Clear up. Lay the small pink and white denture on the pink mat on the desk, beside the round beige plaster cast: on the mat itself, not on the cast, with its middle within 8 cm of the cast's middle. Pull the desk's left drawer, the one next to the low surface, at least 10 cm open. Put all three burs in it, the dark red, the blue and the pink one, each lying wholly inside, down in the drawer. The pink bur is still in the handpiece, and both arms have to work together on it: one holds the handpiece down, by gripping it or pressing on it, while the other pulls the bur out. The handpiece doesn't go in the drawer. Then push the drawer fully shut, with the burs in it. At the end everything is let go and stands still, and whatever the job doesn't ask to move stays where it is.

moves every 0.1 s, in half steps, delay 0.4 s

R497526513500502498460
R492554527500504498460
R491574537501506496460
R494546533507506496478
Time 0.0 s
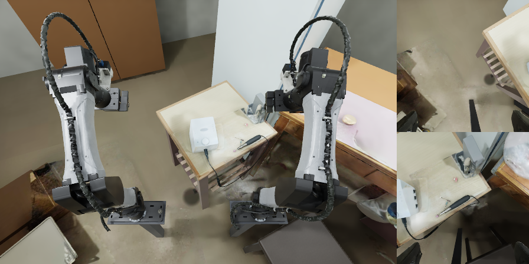C557 R573634364500589546600500500093 L434632364497587548600503502093

R497536538513508495488
R499536544515510494500
R494554547511510495500
R496538540509510496500
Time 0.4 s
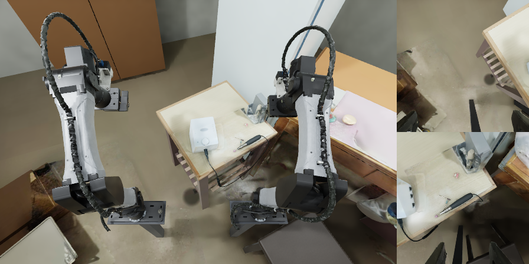C557 R571645366500591541600500500039 L434632364497587548600503502093

R497540544511510495500
R498550548509510494500
R495570551507510494500
R498550542505508495500
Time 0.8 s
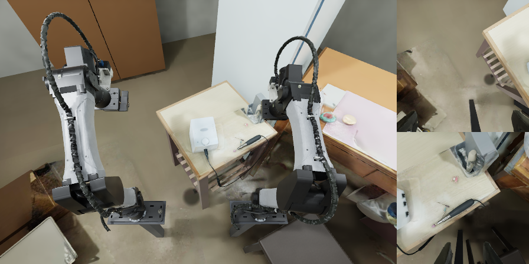C557 R570654370503590543600498498032 L434632364497587548600503502093

R497548544509510496500
R498548548511510495500
R493566551509510494500
R496552540505508497500
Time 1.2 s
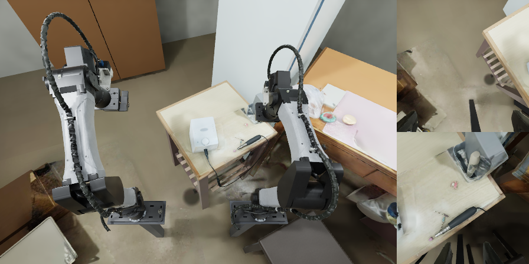C557 R569664375506590543600496495032 L434632364497587548600503502093

R496548542507510496500
R496550547511510495500
R494562549509510494500
R495554538507508494500
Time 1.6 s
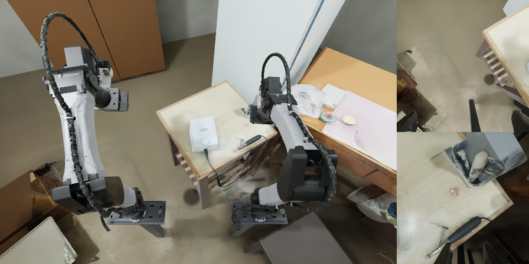C557 R567674380508590543600494492032 L434632364497587548600503502093

R499540537507508496500
R499528535509508496500
R498530533507508496500
R496534526505506497500
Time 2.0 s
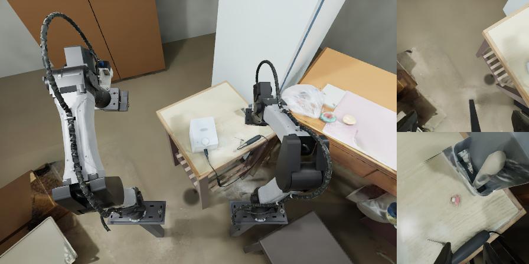C557 R566684385511589544599493490032 L434632364497587548600503502093

R499528519503506497500
R500522516503504497500
R500518515503504497500
R499520513503504495500
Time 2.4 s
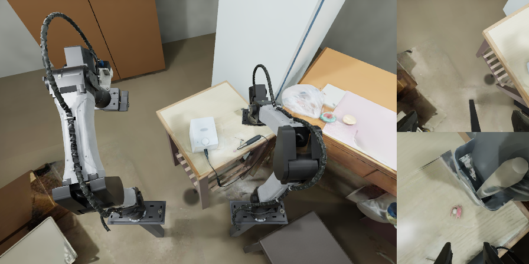C557 R566689389513588545599492487032 L434632364497587548600503502093

R499522511
R499522511
R500516508
R501510506
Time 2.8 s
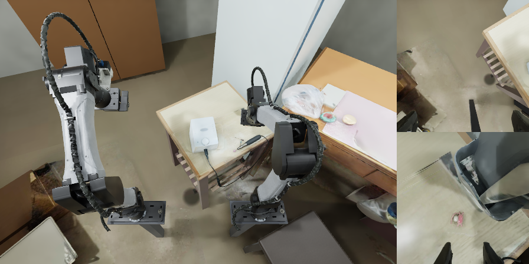C557 R565692391514588546599492486032 L434632364497587548600503502093

R500506502
R500506502
R500506500
R500506500
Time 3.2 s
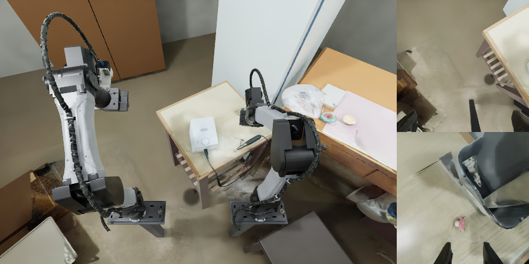C557 R565695393515587547599491486032 L434632364497587548600503502093

R500506500
R502506500
hold
hold
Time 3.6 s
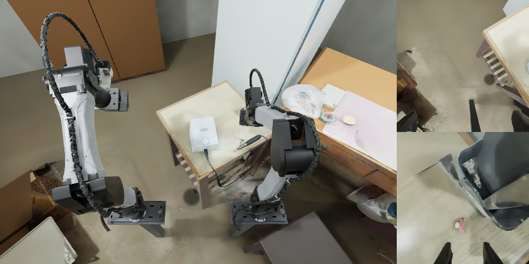C557 R565695393515587547598491485032 L434632364497587548600503502093

hold
hold
R496524507500502500500
R491548515
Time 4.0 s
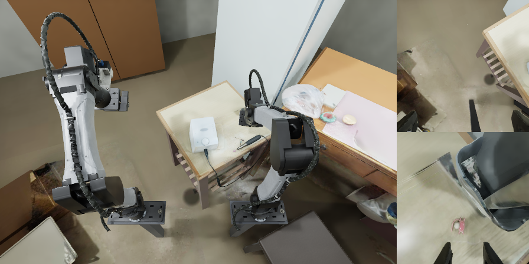C557 R565695393516587547598490484032 L434632364497587548600503502093

R492558517
R496552516
R501530518
R501516520507502502500
R501510512
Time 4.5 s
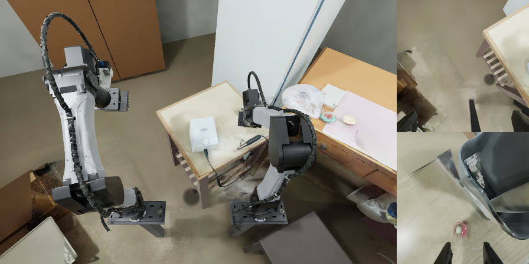C557 R564700394517588545598489484032 L434632364497587548600503502093

R503510503
R501510498
R503510495
R502510493496500501495
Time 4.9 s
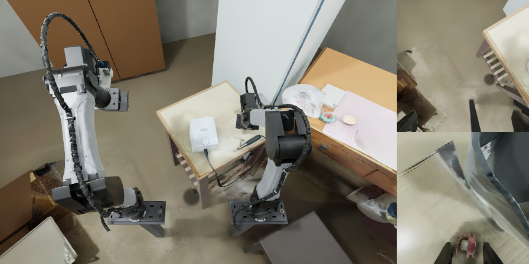C557 R564706396517587547598490483032 L434632364497587548600503502093

R502510493496500499495
R502510491496500499494
R502510491496500499494
R502508491496500499494
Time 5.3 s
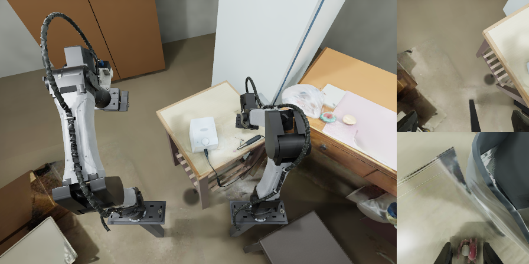C557 R564706397517586548598490483031 L434632364497587548600503502093

R502508491496500499494
R502508491496500499494
R502508491496500499494
R499508490496500499494
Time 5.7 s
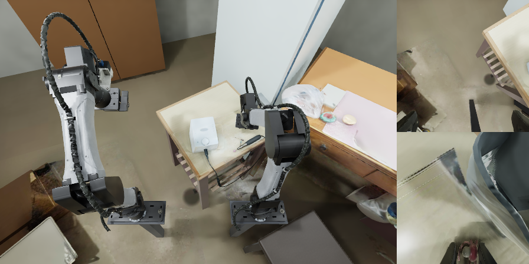C557 R564706397517586548598491483023 L434632364497587548600503502093

R499508490496500499494
R502508491496500499495
R504508491496500499495
R502484493496500499507
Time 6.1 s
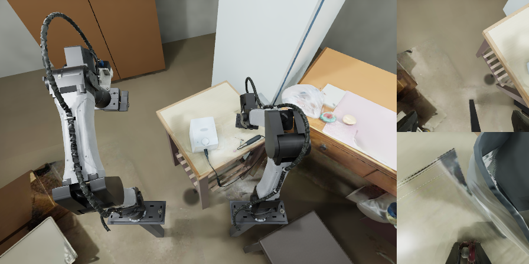C557 R564706397517586548598491483016 L434632364497587548600503502093

R501462496
R499440496
R500418500
R499420511
R497422528515500502500
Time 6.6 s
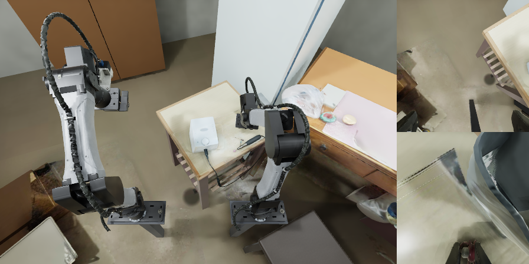C557 R564706397517586547598490483016 L434632364497587548600503502093

R495430536519498503500
R495436538521498503500
R495434543523498502500
R496432547526500504500
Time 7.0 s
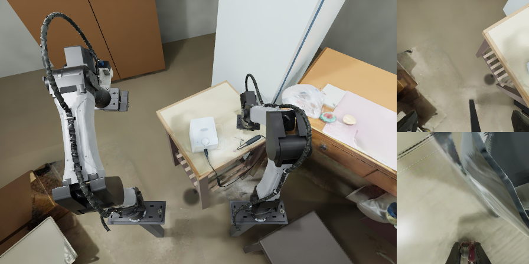C557 R564704392518591538598487484016 L434632364497587548600503502093

R495440545523500502500
R496460532517500502500
R498484517509500502500
R500500506
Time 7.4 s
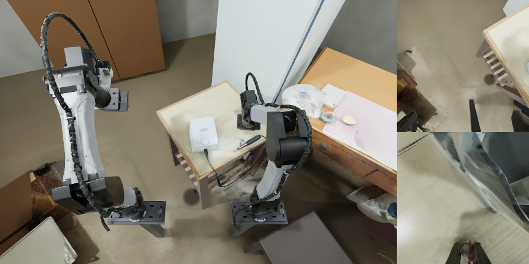C557 R564702392518591538598488484016 L434632364497587548600503502093

hold
hold
hold
R500504498
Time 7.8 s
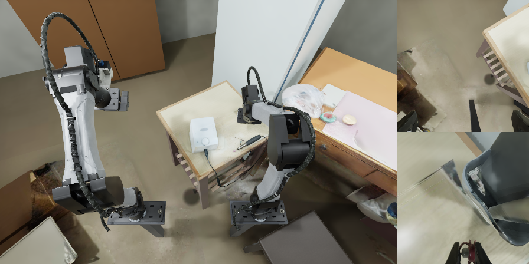C557 R564696396517587546598490483016 L434632364497587548600503502093

R500504498
R499504496
R501504496
R501504496
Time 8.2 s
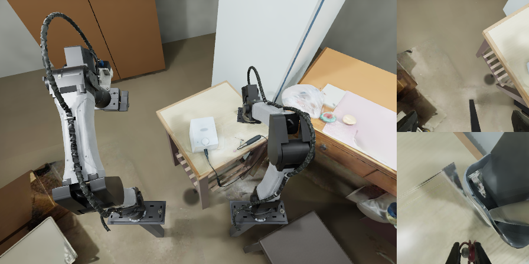C557 R564695397517587546598490483016 L434632364497587548600503502093

R501504496
R512470468500506502500
R524436440501514504500
R548406422501520506500
R564394419500524508500
R582412427494524508500
R589424436488524509500
R593426451488522509500
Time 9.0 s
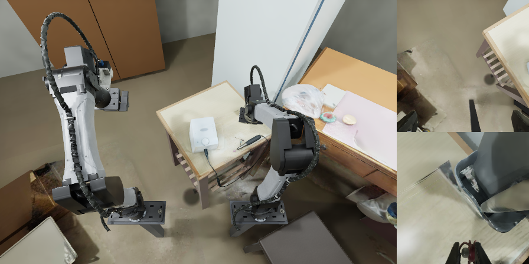C557 R566689393517586548598492480016 L434632364497587548600503502093

R597424459487518507500
R598428462489516507500
R600432464487514507500
R587454469486512508500
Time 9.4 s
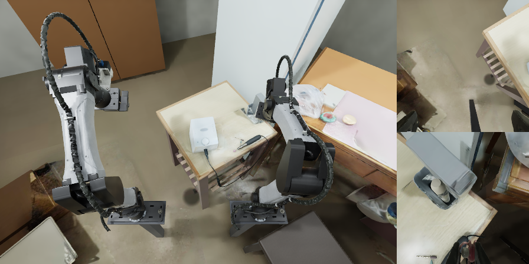C557 R581673385522585548593496464016 L434632364497587548600503502093

R574472473484508508500
R559482474484506510500
R534492481486502510500
R541488481487502507500
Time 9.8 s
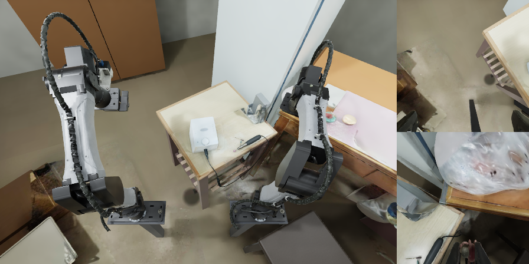C557 R601658381527585545587499451016 L434632364497587548600503502093

R547486482487504507500
R563480482489508507500
R549488483491506506500
R547492482490506509500
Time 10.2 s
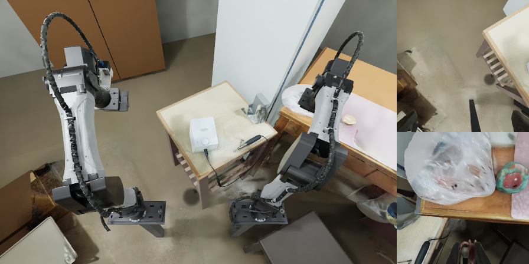C557 R613652378528587540583499444016 L434632364497587548600503502093

R549494481488506509500
R564488484490508509500
R547498482490506509500
R546508480488504509500
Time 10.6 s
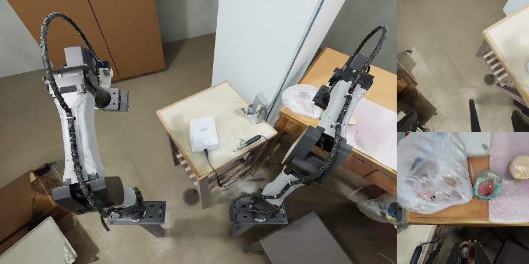C557 R623648376530588537579499439016 L434632364497587548600503502093

R550518479488506511500
R567520481490508511500
R551522481490506511500
R541540483490506511500
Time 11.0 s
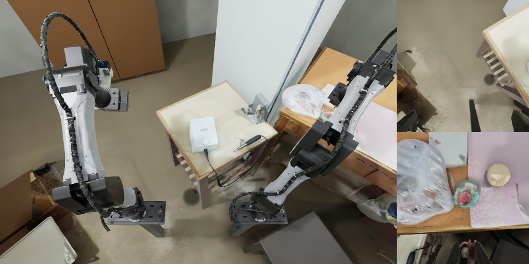C557 R634644373531589534575499433016 L434632364497587548600503502093

R536554487490506511500
R543564489490508511500
R539560492492506510500
R532560496494506508500
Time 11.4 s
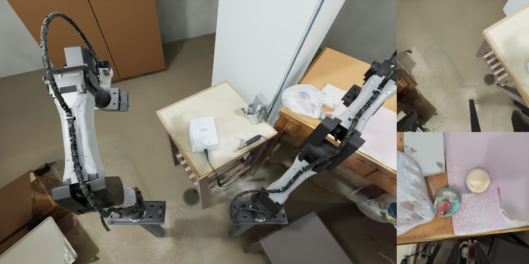C557 R646645370531590530570499429016 L434632364497587548600503502093

R521554501497504505500
R515554502497504505500
R515550500497506505500
R515540500499506502500
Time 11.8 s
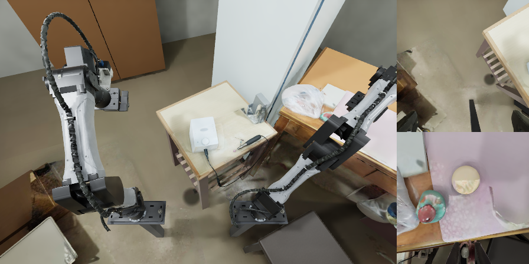C557 R652653368528593525566500425016 L434632364497587548600503502093

R513538501497506503500
R511536501497506505500
R511534501497506505500
R510540499497506505500
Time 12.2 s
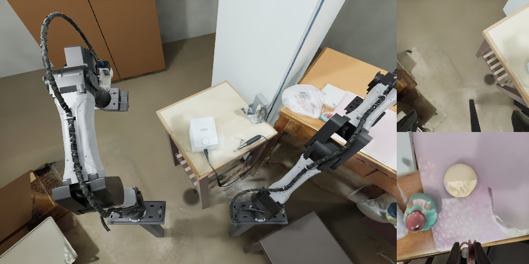C557 R653658367528593524565500424016 L434632364497587548600503502093

R508544498495506505500
R505540497495504505500
R504530499495504505500
R504524499495502505500
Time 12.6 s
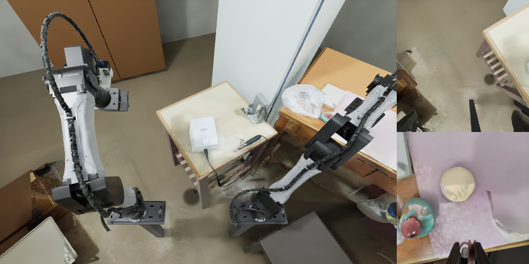C557 R655660368528593524564500423016 L434632364497587548600503502093

R502524500495502505500
R502522500495502505500
R501520498495502505500
R501516498
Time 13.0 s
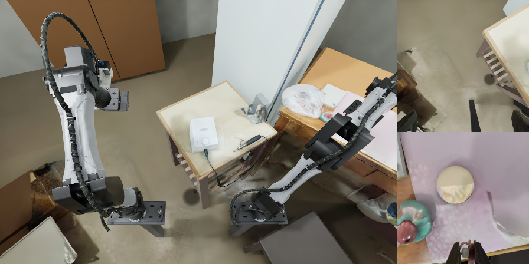C557 R655662367528593524563501422016 L434632364497587548600503502093

R501508498
hold
R500494498
R500496498
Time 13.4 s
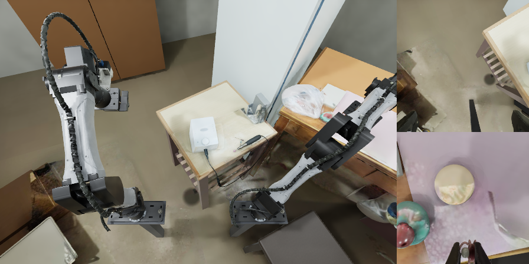C557 R655665368527594522563501422016 L434632364497587548600503502093

hold
hold
hold
hold
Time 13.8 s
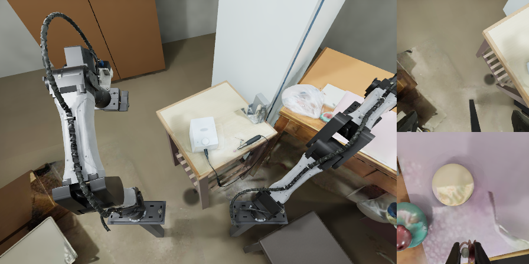C557 R656665368526594522562501422016 L434632364497587548600503502093

hold
R504514507
R505526513
R508536516
R506536515
R503538512
R502534508
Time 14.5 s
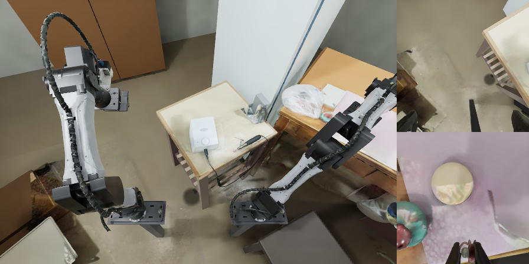C557 R656665367526594521562501422016 L434632364497587548600503502093

R501532506
R500530506
R500528506
R500526506
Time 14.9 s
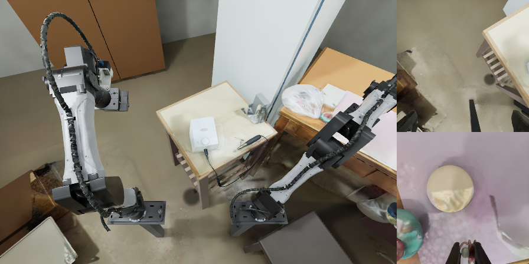C557 R657669368526594521562501421016 L434632364497587548600503502093

R500522506
R500516506
R500510506
R500508506
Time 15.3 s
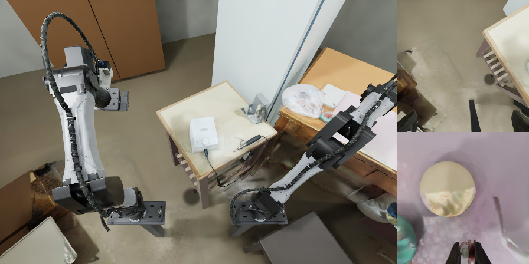C557 R657673368525595520562501421016 L434632364497587548600503502093

R497508505
R497508503501500498514
R497508503501500498511
R495504503501498498506
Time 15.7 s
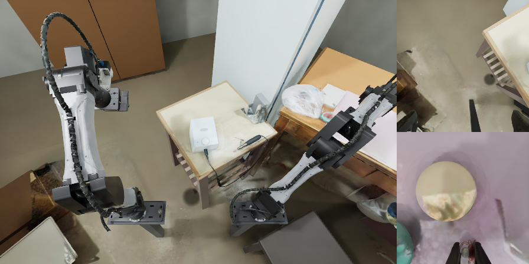C557 R657674368526594521562501421016 L434632364497587548600503502093

R497494505
R495494503
R495494503
R495494503
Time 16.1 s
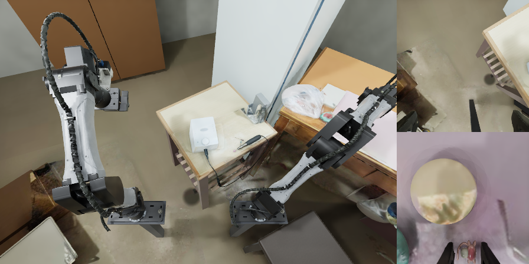C557 R657676368526594520561500421028 L434632364497587548600503502093

R494494501
R496494501
R498494499
R500496498
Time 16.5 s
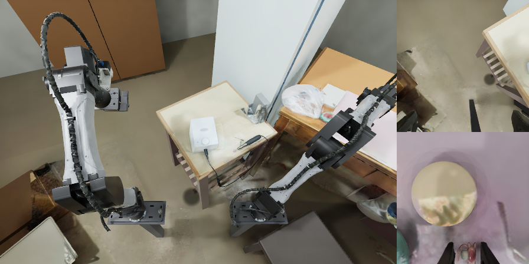C557 R657676369527594521561500421027 L434632364497587548600503502093

R500496498
R500496498
R500496498
hold
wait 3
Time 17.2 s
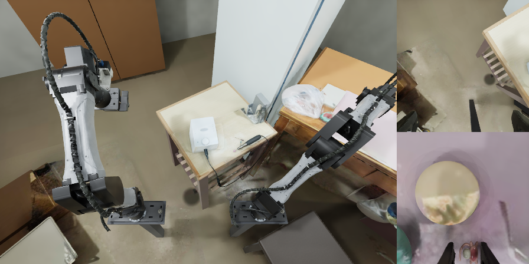C557 R657676369527594521562500421027 L434632364497587548600503502093

R491466480505496497500
R479432460512492491500
R467422443515490486500
R468428432516490483500
R473452437515490486500
R475484442513488486516
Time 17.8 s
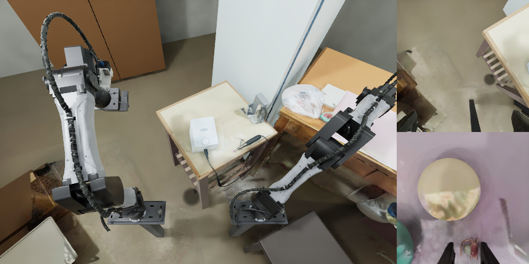C557 R656674368527594522563500422027 L434632364497587548600503502093

R475504442513488486516
R473508445515488486509
R481522459518488481500
R487538474519486479500
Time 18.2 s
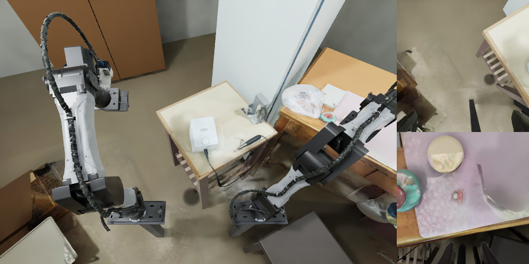C557 R647662354533589531566502425034 L434632364497587548600503502093

R490554484517486479500
R499562504517488479500
R506558523519488477500
R511552534520490474500
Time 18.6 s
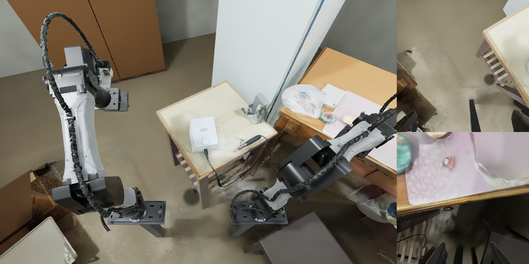C557 R640666344535587536568503427043 L434632364497587548600503502093

R519528532517492477500
R521512542517492477500
R524502545517494477500
R516512545514494482500
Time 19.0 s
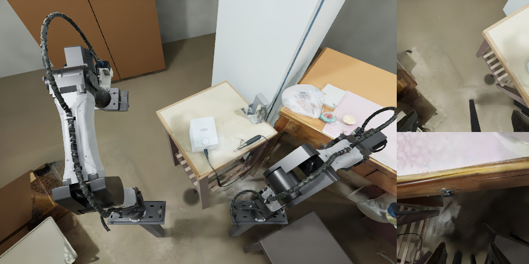C557 R635679341536583542572504430043 L434632364497587548600503502093

R512514538511498487500
R515512533510500489500
R515514527508502492500
R516520521507502494500
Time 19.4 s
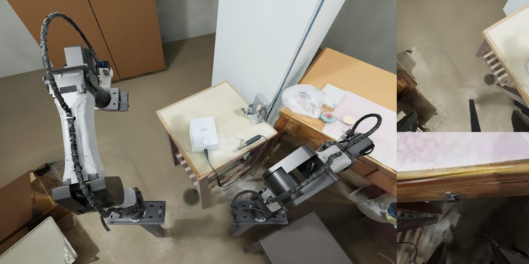C557 R634684344541578547575501433043 L434632364497587548600503502093

R513520519505504497500
R511520520505502497500
R511518518505502497500
R512516513505504497500
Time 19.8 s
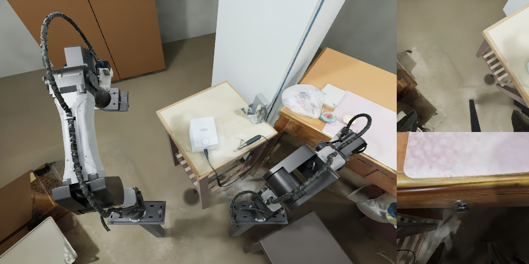C557 R634686348543574551577500436043 L434632364497587548600503502093

R511512510503504497500
R513508509
R512508507
R512510505
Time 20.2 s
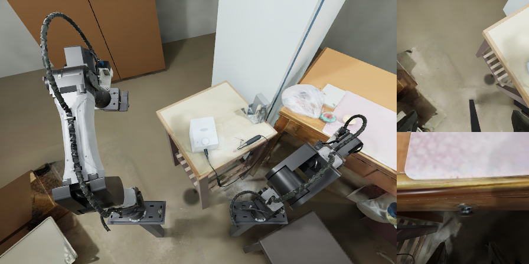C557 R634687350543573553577500436043 L434632364497587548600503502093

R510510506
R507508504
R505504503
hold
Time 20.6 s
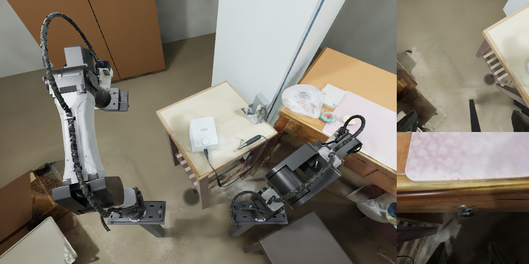C557 R634688351544572553577500436043 L434632364497587548600503502093

hold
hold
hold
hold
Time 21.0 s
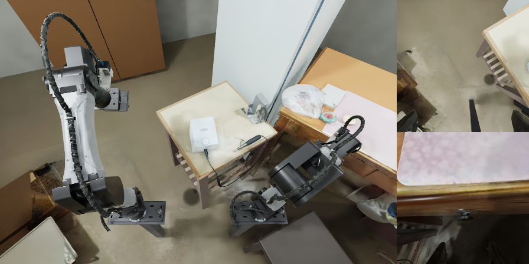C557 R635689351545572553576500435043 L434632364497587548600503502093

R507516511
R514526521
R519532526
R518516522
R524500521505498495500
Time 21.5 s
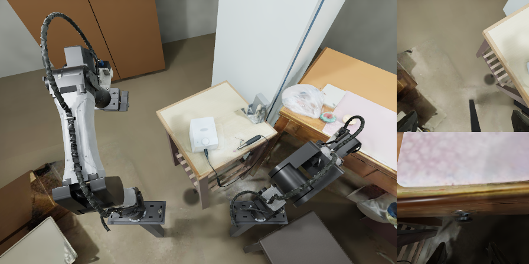C557 R636689352545572553576500435043 L434632364497587548600503502093

R524494523504498493500
R524496523505498495500
R522492523505498495500
R522484521506498492500
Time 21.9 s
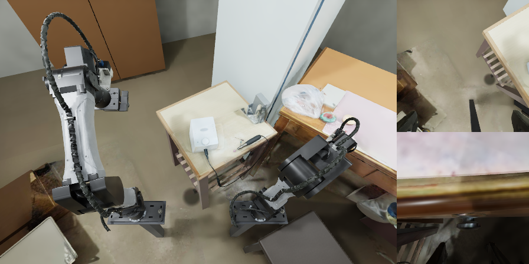C557 R636696354543574552576501435043 L434632364497587548600503502093

R522484521506498492500
R522486521504498493500
R522490523505498495500
R520486520505498495500
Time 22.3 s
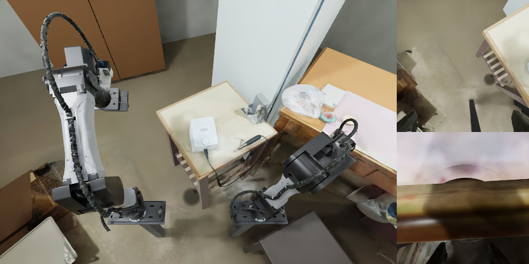C557 R638699355542575552577501436043 L434632364497587548600503502093

R519482516505500495500
R516480512505500495500
R514480513505500495500
R513480511
